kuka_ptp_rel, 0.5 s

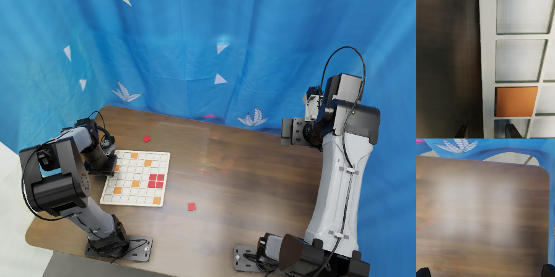R joints -12 77 97 -84 -5 -11, 272 -274 302, 45 0 -89, -1 -100 0, 92. L joints 25 97 53 -48 0 23, 240 340 16, -2 -1 -100, 3 -100 1, 31. Camera -104 -40 836, 55 2 -84, 8 -100 2

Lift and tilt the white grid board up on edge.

L: PTP_REL {A1 0.19, A2 -0.76, A3 -0.29, A4 0.36, A5 0.46, A6 0.27}
L: GRIP(0.0)
